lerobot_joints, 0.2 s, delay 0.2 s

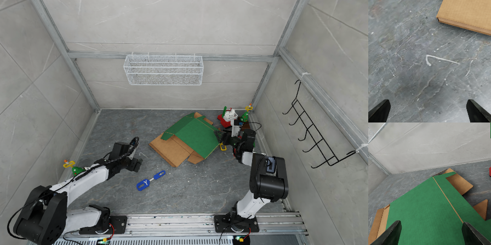R joints -12 96 40 35 -45 15, 431 -271 140, 79 56 -25, 40 -78 -48, 74. L joints -18 73 34 -15 -4 8, 301 217 63, 58 -12 -80, -38 -92 -14, 94. Camera -124 -42 876, 65 -2 -76, -1 -100 2
{"right_j1.pos": -11.8, "right_j2.pos": 95.8, "right_j3.pos": 40.4, "right_j4.pos": 35.3, "right_j5.pos": -45.5, "right_j6.pos": 15.1, "right_grip.pos": 78, "left_j1.pos": -18.5, "left_j2.pos": 72.6, "left_j3.pos": 33.7, "left_j4.pos": -14.7, "left_j5.pos": -4.4, "left_j6.pos": 7.9, "left_grip.pos": 100}

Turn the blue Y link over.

{"right_j1.pos": -5.1, "right_j2.pos": 84.9, "right_j3.pos": 31.3, "right_j4.pos": 38.9, "right_j5.pos": -41.7, "right_j6.pos": 29.6, "right_grip.pos": 78, "left_j1.pos": -25.1, "left_j2.pos": 77.0, "left_j3.pos": 41.5, "left_j4.pos": -27.9, "left_j5.pos": -5.1, "left_j6.pos": 9.2, "left_grip.pos": 88}
